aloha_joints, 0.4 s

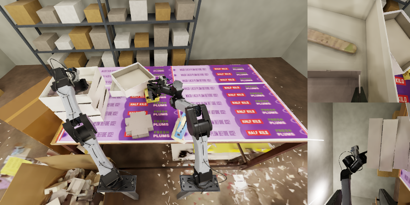R joints 14 126 89 55 -58 105, 510 45 296, 28 95 16, 5 16 -99, 49. L joints 33 128 141 -60 31 5, 517 459 292, 77 -12 -62, 11 -94 31, 1. Camera -125 6 860, 65 2 -76, 0 -100 -2
[0.570, 2.240, 2.469, -1.043, 0.543, 0.094, 0.01, 0.246, 2.195, 1.555, 0.955, -1.017, 1.835, 0.53]

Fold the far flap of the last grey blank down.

[0.558, 2.241, 2.485, -1.026, 0.518, 0.086, 0.00, 0.246, 2.195, 1.555, 0.955, -1.017, 1.835, 0.55]
